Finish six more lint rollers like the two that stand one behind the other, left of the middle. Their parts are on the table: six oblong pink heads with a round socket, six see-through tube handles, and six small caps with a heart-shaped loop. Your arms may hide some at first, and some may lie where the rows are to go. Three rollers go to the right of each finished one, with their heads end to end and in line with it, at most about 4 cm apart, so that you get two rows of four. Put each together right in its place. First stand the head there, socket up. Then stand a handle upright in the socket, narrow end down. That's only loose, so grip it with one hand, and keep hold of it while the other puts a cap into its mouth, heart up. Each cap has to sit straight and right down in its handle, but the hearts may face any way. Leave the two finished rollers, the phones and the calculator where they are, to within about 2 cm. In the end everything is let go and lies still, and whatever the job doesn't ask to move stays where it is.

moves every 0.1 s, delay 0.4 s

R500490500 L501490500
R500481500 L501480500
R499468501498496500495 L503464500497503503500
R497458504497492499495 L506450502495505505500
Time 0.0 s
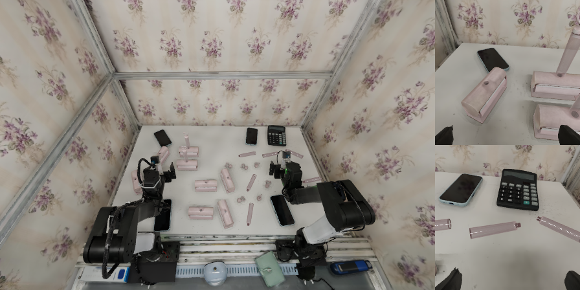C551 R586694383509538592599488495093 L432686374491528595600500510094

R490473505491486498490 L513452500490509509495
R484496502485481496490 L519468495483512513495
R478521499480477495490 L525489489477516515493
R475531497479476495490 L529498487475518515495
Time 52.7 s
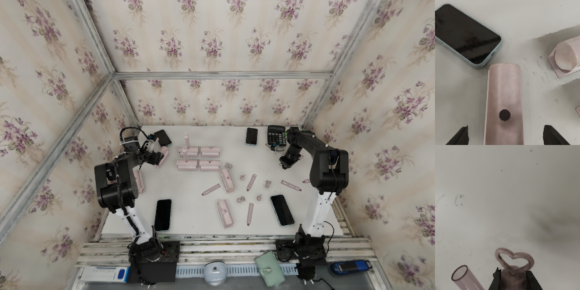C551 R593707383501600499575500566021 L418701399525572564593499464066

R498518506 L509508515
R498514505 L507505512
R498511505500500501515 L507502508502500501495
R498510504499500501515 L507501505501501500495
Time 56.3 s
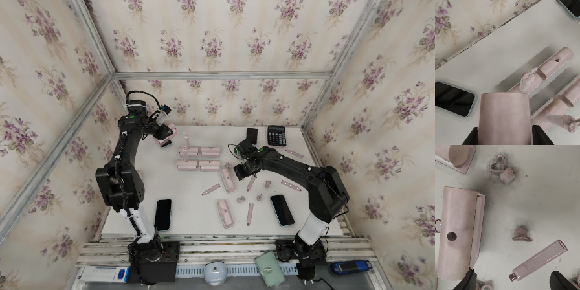C551 R531693366486595530590499544067 L444657404541572556577506436046

R477507503510509504500 L542493501499513500500
R481505503508507503500 L534492500500510500500
R484503505508506504500 L532494499501510500500
R487501508508506504500 L532497500501510500500
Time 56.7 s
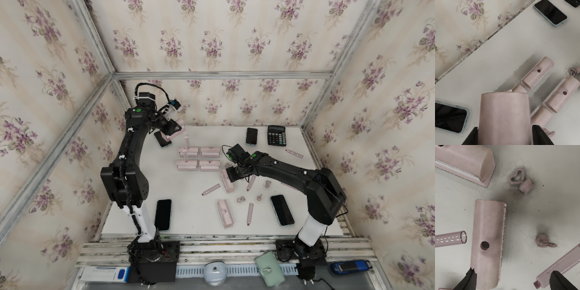C551 R523692364485592537592500538067 L455651404546572552569507428046

R486503507509506504500 L539499504502512500500
R487502505508505503500 L532499502502510500500
R491499506507504502500 L532502501502510500500
R495495507506504502500 L532502501503510500500
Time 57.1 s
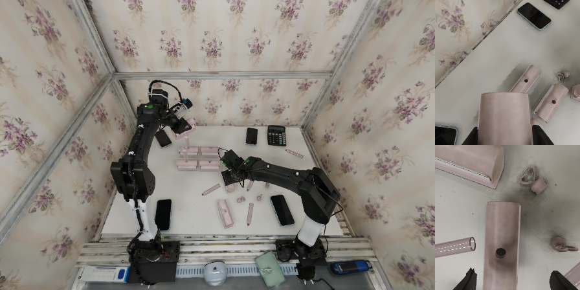C551 R518696363486590540594499535067 L467651406550573546562507422046

R496493508506503503500 L538503505504511499500
R496493507505503502500 L531501503504509499500
R496493507505502502500 L532503505505510499500
R497494505504502502500 L532503506506510498500
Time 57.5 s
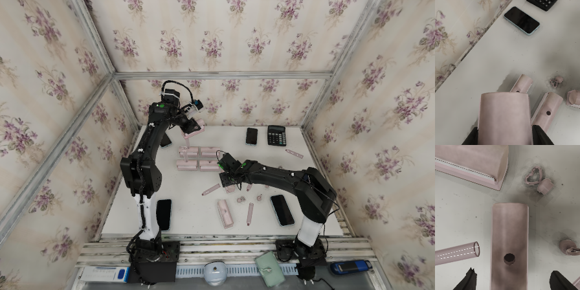C551 R516699362486589543594499533067 L478653408554573541554508416046

R497495504503501502500 L537504509508511498500
R498496502 L530501506507509498500
R499497500 L531502506507510498500
L531503507507510497500
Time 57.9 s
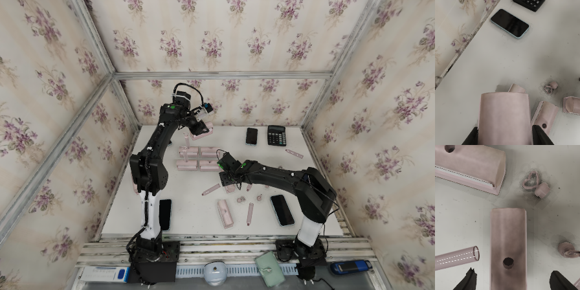C551 R516698364486588545595499531067 L488658409557574536546508412046

L536506509508511496500
L530504505506509497500
L532505504506510496500
L533504505507510496500
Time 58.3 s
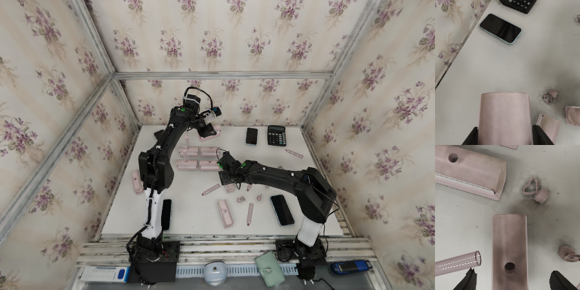C551 R515697365485587547595500530067 L498664410559573533539510408046

L537506507508512495500
L530503504507510496500
L530507503506510496500
L531508502506510496500
